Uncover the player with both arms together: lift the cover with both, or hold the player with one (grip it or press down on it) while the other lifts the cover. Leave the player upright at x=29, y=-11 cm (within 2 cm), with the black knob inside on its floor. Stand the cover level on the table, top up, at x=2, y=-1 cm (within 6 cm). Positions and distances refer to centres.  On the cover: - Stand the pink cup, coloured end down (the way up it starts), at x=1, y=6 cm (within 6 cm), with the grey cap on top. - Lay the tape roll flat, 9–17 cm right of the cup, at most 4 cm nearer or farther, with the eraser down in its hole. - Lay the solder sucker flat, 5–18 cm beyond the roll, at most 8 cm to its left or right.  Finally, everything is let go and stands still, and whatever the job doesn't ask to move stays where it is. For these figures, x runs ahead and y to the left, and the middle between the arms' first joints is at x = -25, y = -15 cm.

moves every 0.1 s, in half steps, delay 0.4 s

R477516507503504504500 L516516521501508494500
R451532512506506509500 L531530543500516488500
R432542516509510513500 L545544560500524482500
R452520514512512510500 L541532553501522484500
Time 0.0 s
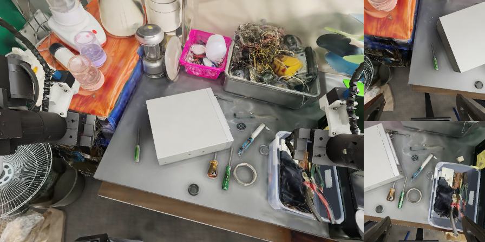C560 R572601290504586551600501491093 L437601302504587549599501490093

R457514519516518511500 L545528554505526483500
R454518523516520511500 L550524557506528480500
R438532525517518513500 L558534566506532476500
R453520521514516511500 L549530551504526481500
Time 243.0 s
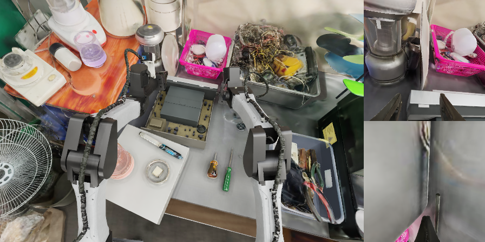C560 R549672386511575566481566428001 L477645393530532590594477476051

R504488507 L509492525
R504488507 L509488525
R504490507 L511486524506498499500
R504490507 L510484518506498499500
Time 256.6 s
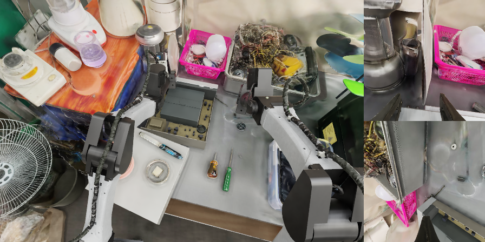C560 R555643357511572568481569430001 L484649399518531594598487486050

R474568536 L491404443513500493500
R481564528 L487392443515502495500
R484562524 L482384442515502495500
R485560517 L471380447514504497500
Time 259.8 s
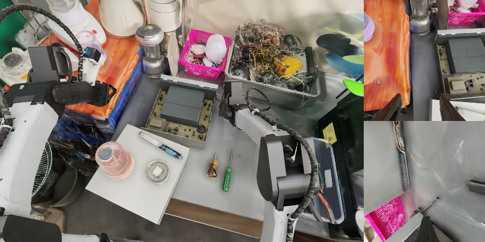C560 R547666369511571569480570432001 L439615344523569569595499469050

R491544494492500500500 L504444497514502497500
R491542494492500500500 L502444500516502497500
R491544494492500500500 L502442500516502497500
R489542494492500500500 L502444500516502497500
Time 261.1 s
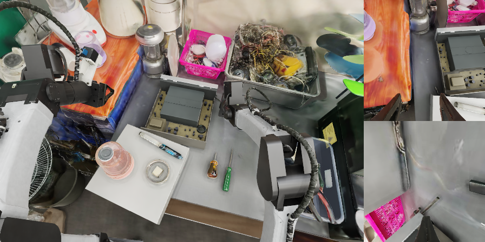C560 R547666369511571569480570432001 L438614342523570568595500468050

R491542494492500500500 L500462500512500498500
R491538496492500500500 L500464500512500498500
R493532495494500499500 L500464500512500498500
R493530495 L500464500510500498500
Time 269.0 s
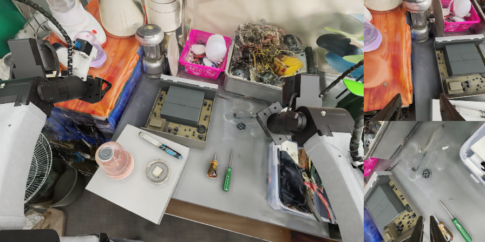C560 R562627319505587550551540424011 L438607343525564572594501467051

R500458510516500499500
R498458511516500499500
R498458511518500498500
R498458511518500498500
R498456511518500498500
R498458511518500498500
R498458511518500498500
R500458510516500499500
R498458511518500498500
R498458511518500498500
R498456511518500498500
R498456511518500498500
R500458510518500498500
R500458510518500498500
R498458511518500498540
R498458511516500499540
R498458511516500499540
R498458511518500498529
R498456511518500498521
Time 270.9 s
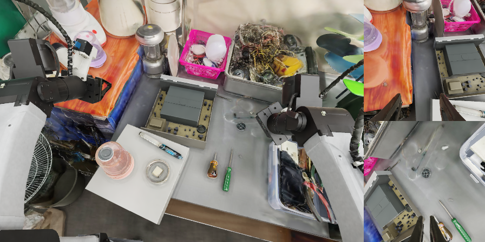C560 R562627318505587549552540424020 L438607343525564572594501467051

R498456511518500498506
R498456511518500498500
R498458511518500498500
R498458511518500498500
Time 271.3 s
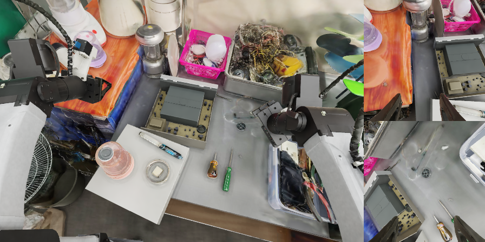C560 R562627318505587549552540424076 L438607343525564572594501467051

R500458510516500499500
R500458510516500499500
R498460511516500499500
R498460509516500499500
R500462508516500499500
R500462508516500499500
R500462508516500499500
R500462508516500499500
R498462509516500499500
R500466508514500499500
R499478506508500500500
R499486506
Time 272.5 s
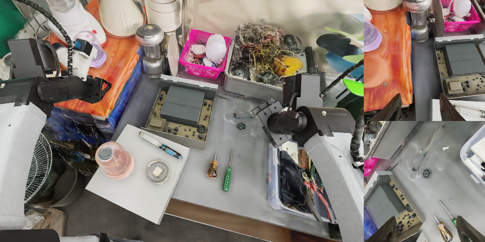C560 R562627319505586550552541425079 L438607343525564572594501467051

R499488506
R499490506
R499492504
R499494504
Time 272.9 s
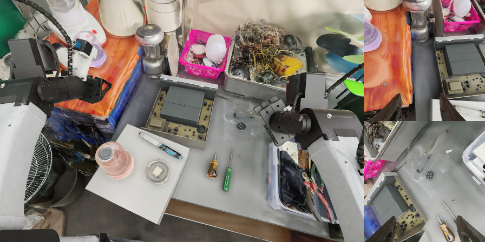C560 R562623319505584554552544427079 L438607343525564572594500467051

R499494504
R499494504
R499494504
R499494504
R499494504
R499494504
R498496502
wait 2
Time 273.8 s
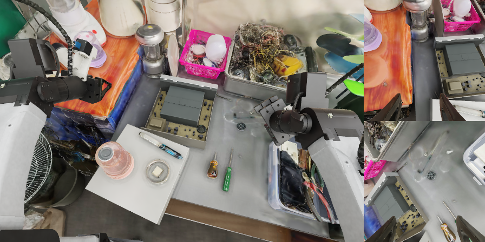C560 R562623319505584555552545427079 L438607343525564572594500467051

hold
hold
hold
hold
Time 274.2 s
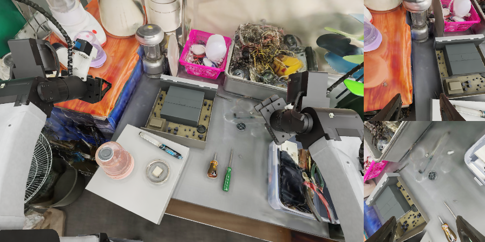C560 R562622320505583555552545427079 L438607343525564572594500467051

hold
hold
hold
hold
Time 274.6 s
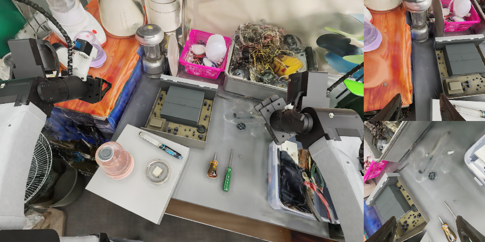C560 R562622320505583555552545427079 L438607343525564572594500467051

hold
hold
hold
hold
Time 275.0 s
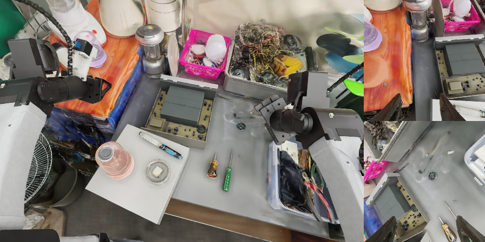C560 R562622320505583555552545427079 L438607343525564572594500467051

done
